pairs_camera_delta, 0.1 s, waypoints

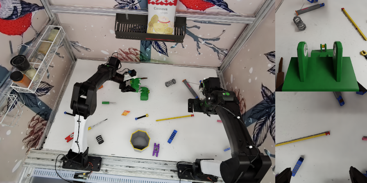R 321 93 819, 1 28 96, 100 8 -3, 89. L -21 -40 990, 82 35 46, -8 86 -51, 74. Camera 935, 1 -53 -85

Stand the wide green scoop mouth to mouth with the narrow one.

R: position x=+0 y=+0 z=+0 rotation rx=+0.5 ry=+0.6 rz=+0.3 | L: position x=-13 y=+16 z=+8 rotation rx=-1.4 ry=+2.7 rz=+0.4 grip=-41
